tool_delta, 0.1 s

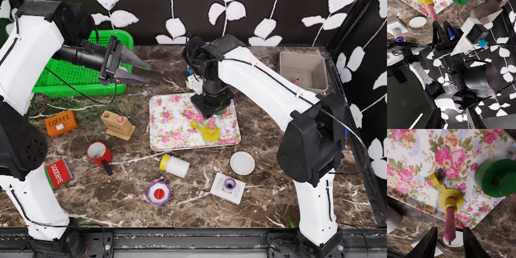R 56 602 358, 0 100 2, 81 -2 58, 32. L -112 438 370, 93 35 -11, 23 -35 91, 31. Camera 719, 1 89 45, 100 -1 0

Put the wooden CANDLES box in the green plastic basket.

R492498466500496500501 L500500500500500500501
